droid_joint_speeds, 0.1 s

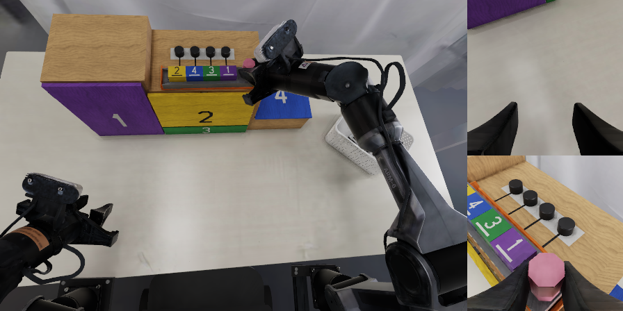R joints 13 104 -89 46 41 -60, 475 -95 278, 57 58 -58, 72 -69 2, 24. L joints -19 51 -42 -3 55 4, 208 218 211, 47 -18 -87, -37 -93 -1, 43. Camera 150 -6 707, 29 -10 -95, -5 -99 9

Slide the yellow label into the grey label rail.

[0.00, -0.01, 0.01, 0.00, 0.00, -0.01, 1.00, 0.00, 0.00, 0.00, 0.00, 0.00, 0.00, 0.56]
